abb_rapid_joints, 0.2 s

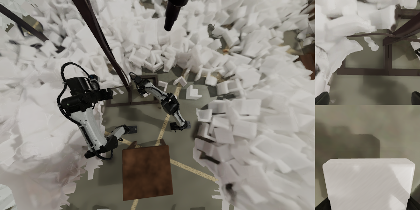R joints 42 132 109 -58 5 13, 367 58 47, 17 5 -98, 48 -88 4, 80. L joints 14 77 98 -84 6 10, 275 308 316, 46 -1 -89, 3 -100 2, 94. Camera 65 -6 894, 17 -5 -98, -8 -100 4
T_ROB_R: MoveAbsJ [42.4,132.2,109.4,-57.9,4.6,13.2], vmax, fine, tool0;
T_ROB_R: g_MoveTo 80.0;
T_ROB_L: MoveAbsJ [13.7,77.3,98.1,-83.9,6.5,10.4], vmax, fine, tool0;
T_ROB_L: g_MoveTo 94.0;

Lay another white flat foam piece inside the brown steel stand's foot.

T_ROB_R: MoveAbsJ [42.0,134.2,108.3,-55.6,2.3,12.0], vmax, fine, tool0;
T_ROB_R: g_MoveTo 73.2;
